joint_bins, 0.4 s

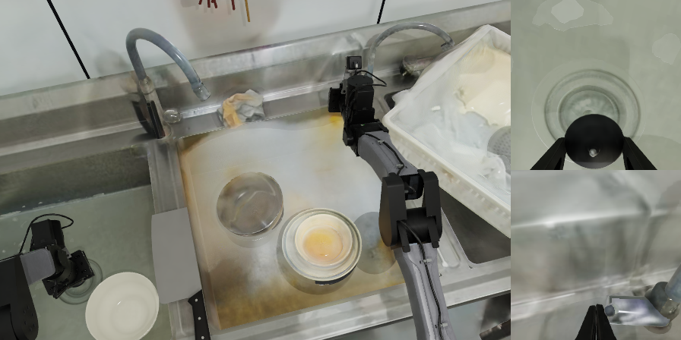R joints -5 163 137 8 7 2, 743 -400 132, 93 -21 -32, -22 -98 0, 2. L joints 6 143 85 -16 -4 -12, 466 375 -68, 24 10 -97, 32 -95 -1, 55. Camera 6 -5 988, 53 -10 -84, -23 -97 -2

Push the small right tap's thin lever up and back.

128 129 130 128 128 128 5 128 128 128 128 128 128 124
